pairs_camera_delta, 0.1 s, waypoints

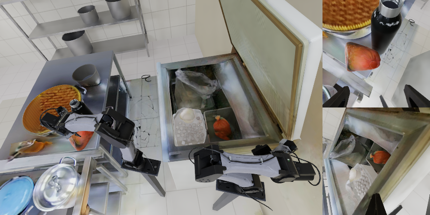R 443 181 750, 18 -30 94, 62 77 13, 0. L -452 93 890, -24 -1 97, 79 -58 19, 83. Camera 1243, -14 -59 -80

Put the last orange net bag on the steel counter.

R: position x=+0 y=+0 z=+0 rotation rx=+0.0 ry=+0.1 rz=-0.2 | L: position x=+3 y=-21 z=-3 rotation rx=+0.8 ry=-6.3 rz=+1.1 grip=-1
